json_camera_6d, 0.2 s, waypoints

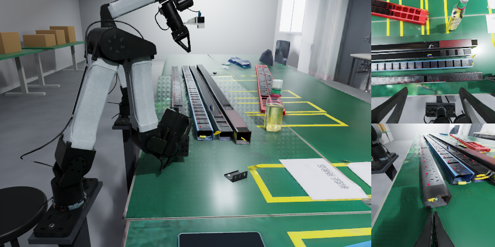R -32 69 906, 11 3 99, 99 6 -11, 5. L 11 -320 1142, 46 83 31, -1 36 -93, 95. Camera 407, 0 -94 -34
{"right": {"position": [-0.032, 0.069, 0.906], "rotation": [0.059, -0.998, 0.027, 0.992, 0.055, -0.113], "gripper": 0.005}, "left": {"position": [0.011, -0.320, 1.142], "rotation": [0.889, -0.424, -0.174, -0.013, 0.358, -0.934], "gripper": 0.095}}

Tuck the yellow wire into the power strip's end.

{"right": {"position": [-0.030, 0.067, 0.912], "rotation": [0.060, -0.998, 0.017, 0.993, 0.058, -0.107], "gripper": 0.005}, "left": {"position": [0.011, -0.320, 1.142], "rotation": [0.888, -0.424, -0.175, -0.013, 0.358, -0.934], "gripper": 0.095}}
